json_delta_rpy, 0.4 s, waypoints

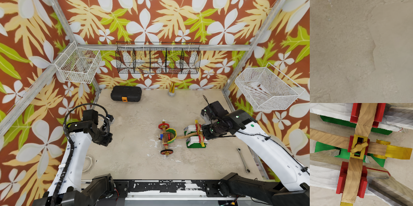R 231 -217 187, 24 0 -97, 25 -97 6, 33. L 221 324 140, 24 -9 -97, -35 -94 0, 32. Camera -50 65 799, 63 0 -78, 0 -100 0

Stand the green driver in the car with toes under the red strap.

{"right": {"position": {"x": 80.0, "y": -38.8, "z": 29.7}, "rotation": {"roll": -12.5, "pitch": 9.9, "yaw": 31.9}, "grip": 0.47}, "left": {"position": {"x": 0.1, "y": -0.1, "z": 0.1}}}
